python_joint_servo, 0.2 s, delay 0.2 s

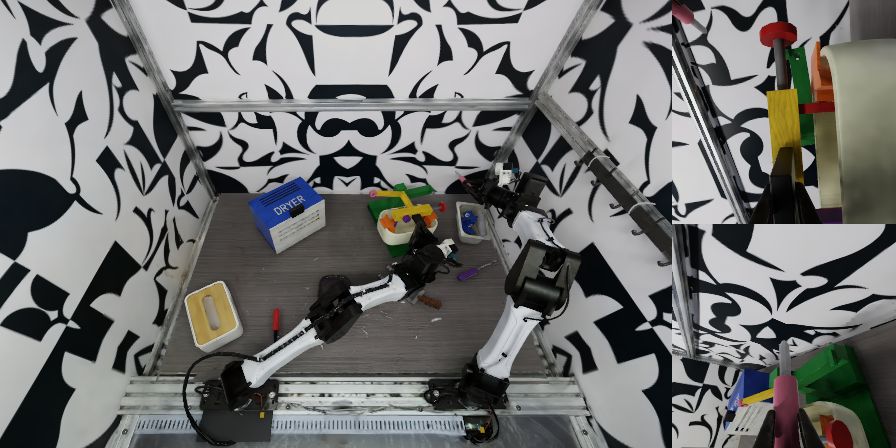R joints -23 121 99 -3 -60 41, 566 -385 243, 75 62 -21, 15 -48 -86, 16. L joints -60 163 139 25 -54 100, 463 -230 153, 99 -11 1, 3 18 -98, 14. Camera -115 53 894, 62 -1 -78, 0 -100 0
right.servo_j([-0.396, 2.117, 1.728, -0.058, -1.050, 0.710])
right.gripper.move(0.016)
left.servo_j([-1.055, 2.844, 2.421, 0.434, -0.939, 1.745])
left.gripper.move(0.014)

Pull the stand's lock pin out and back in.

right.gripper.move(0.000)
left.servo_j([-1.044, 2.843, 2.420, 0.433, -0.870, 1.165])
left.gripper.move(0.012)
